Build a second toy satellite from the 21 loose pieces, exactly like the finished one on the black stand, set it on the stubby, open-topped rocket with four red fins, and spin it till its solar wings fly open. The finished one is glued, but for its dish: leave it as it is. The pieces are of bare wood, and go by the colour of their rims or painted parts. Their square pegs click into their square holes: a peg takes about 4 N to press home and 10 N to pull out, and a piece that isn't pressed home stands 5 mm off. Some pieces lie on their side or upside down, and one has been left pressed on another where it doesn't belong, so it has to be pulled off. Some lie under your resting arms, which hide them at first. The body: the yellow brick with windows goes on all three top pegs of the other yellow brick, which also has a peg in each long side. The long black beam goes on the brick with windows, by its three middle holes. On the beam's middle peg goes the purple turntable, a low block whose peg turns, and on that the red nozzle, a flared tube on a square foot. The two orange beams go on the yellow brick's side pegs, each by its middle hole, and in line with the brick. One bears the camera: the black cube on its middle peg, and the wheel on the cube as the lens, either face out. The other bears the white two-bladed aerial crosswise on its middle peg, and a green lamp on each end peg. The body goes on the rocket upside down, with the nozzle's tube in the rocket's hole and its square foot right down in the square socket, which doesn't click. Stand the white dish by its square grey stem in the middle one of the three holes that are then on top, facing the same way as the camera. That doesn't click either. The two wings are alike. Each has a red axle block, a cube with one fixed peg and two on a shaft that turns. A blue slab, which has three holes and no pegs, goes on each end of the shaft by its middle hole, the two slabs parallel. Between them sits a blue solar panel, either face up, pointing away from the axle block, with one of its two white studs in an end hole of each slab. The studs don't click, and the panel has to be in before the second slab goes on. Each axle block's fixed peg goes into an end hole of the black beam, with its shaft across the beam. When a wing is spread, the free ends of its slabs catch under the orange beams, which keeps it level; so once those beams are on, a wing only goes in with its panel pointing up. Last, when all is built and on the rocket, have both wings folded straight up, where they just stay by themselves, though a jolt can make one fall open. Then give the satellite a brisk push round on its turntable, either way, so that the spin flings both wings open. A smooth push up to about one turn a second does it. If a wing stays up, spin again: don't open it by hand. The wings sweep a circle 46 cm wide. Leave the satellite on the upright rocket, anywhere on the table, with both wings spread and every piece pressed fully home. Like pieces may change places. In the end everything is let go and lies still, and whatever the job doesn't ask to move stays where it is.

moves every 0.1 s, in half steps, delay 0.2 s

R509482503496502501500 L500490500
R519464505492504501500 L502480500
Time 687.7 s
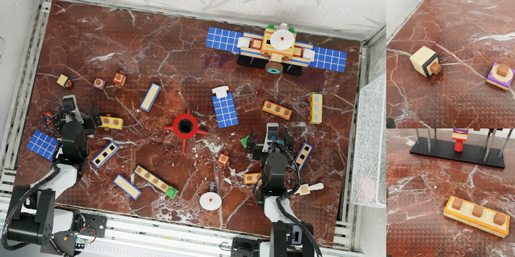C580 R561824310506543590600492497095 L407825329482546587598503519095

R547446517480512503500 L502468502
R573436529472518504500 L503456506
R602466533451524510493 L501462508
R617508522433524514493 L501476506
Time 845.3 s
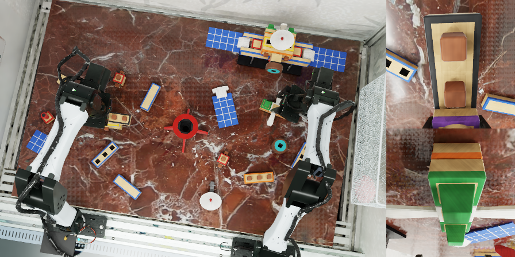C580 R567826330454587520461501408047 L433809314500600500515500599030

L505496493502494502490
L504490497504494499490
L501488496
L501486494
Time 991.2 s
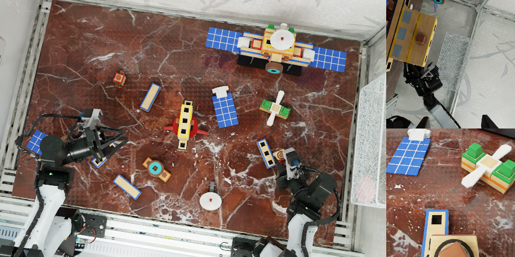C580 R566825288467551579593502537031 L455782297595505530494405532039

R479514523506504497490
R485514523506504497490
R491512522506504497490
R499510518508504497490
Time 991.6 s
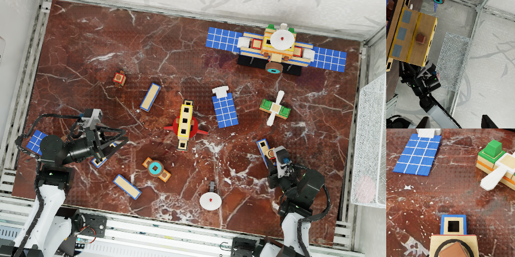C580 R561829290466552579592502538031 L455782297595505530494405532039

R502508514508504497490
R502508512508502497490
R502506510507500495490
R502502510505500495490
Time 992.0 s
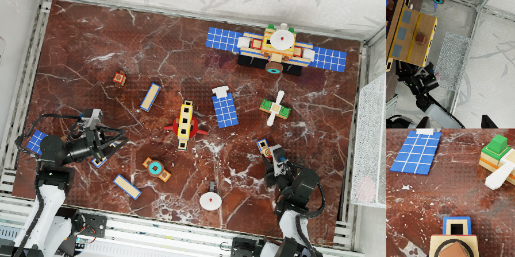C580 R560831291467551579593502537031 L455782297595505530494405532039

R503498508506500497490
R501498508506500497490
R501498506
R501500506
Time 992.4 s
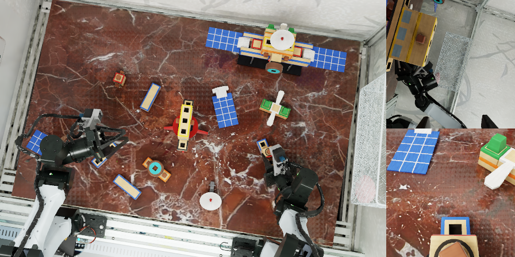C580 R561832291468551580593501537031 L455782297595505530494405532039

R501500504
hold
hold
hold
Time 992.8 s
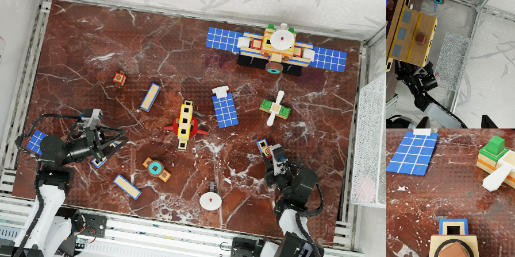C580 R561832292468550580593500537031 L455782297595505530494405532039

hold
hold
hold
R500506498
